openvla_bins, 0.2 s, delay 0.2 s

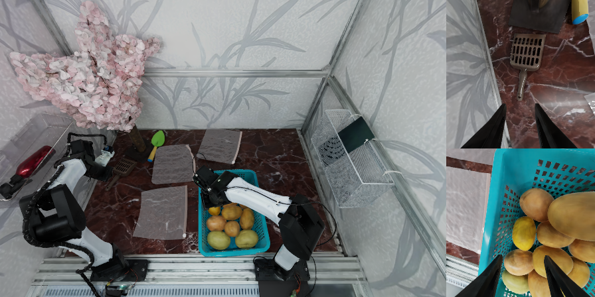R -36 218 827, -14 43 89, 95 -19 25, 63. L -534 116 913, -13 28 95, 96 29 5, 43. Camera 894, 1 -63 -78

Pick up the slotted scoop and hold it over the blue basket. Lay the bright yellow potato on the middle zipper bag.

128 128 128 128 128 128 171 125 130 130 120 129 132 113
